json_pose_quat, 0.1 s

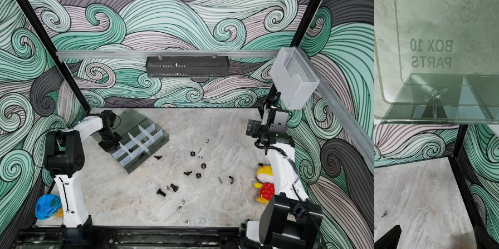R 400 -400 245, 76 -15 -64, -20 -98 0, 92. L 415 309 29, -1 -1 -100, 76 -65 0, 4. Camera -109 -85 866, 64 1 -76, 1 -100 -1
{"right": {"position": [0.400, -0.400, 0.245], "rotation": [0.041, 0.900, -0.090, 0.425], "gripper": 0.092}, "left": {"position": [0.415, 0.309, 0.029], "rotation": [0.001, 0.909, 0.417, -0.005], "gripper": 0.004}}

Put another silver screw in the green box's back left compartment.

{"left": {"rotation": [0.002, 0.909, 0.418, -0.005], "gripper": 0.016}}
